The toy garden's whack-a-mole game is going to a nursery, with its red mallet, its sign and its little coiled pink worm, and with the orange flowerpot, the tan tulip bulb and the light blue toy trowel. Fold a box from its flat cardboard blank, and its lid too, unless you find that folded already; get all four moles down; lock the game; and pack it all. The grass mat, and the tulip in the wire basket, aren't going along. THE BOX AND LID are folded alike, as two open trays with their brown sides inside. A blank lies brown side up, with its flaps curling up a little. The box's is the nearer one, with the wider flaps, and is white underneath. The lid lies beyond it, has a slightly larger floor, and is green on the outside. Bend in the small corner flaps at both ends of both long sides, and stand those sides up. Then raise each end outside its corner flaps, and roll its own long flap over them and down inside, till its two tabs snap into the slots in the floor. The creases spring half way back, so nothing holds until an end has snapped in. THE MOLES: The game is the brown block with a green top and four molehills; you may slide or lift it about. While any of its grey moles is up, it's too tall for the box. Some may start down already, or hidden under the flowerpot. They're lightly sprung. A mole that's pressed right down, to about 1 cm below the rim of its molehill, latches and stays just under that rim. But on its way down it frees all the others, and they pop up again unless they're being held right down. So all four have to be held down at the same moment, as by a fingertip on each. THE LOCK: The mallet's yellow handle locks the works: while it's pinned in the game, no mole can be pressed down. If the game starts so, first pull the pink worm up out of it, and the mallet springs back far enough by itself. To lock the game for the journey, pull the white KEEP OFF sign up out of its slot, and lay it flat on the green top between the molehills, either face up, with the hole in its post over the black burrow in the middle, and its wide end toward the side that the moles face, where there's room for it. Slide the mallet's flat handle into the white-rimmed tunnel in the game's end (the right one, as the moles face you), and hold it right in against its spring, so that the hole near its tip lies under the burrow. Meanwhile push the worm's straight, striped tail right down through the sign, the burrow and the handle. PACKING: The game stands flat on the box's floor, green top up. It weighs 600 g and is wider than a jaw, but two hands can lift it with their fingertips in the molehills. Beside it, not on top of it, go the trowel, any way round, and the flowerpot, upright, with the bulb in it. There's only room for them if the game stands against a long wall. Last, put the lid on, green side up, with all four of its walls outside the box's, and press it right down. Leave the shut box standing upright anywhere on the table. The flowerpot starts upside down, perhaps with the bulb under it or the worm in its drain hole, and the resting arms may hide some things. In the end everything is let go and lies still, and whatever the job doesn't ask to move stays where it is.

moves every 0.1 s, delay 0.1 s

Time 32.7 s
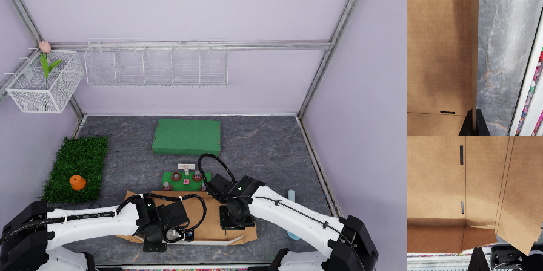C549 R526693319502600505600498499000 L463705312499600507498507400002

R502503466496502501500 L502523500498498500498
R504503463495503502500 L502523500498498500498
R504504461494504502500 L502522500498498499498
R503504466495504502500 L502522500498498499498
